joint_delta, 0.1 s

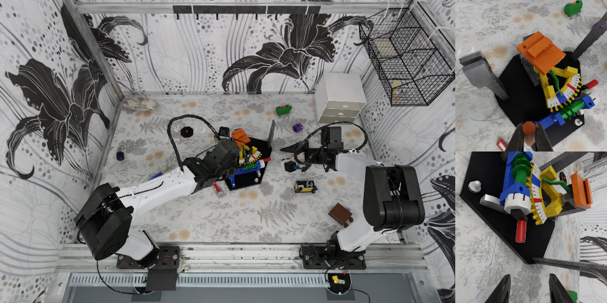R joints 2 95 46 -7 -48 -107, 347 -171 94, 36 75 -55, 66 21 72, 40. L joints -49 86 57 -20 -19 -29, 307 48 152, 68 -23 -70, -24 -97 8, 10. Camera -125 39 903, 52 1 -86, 0 -100 -1

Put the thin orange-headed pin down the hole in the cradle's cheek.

R506510492502502510499 L426532518675410582490
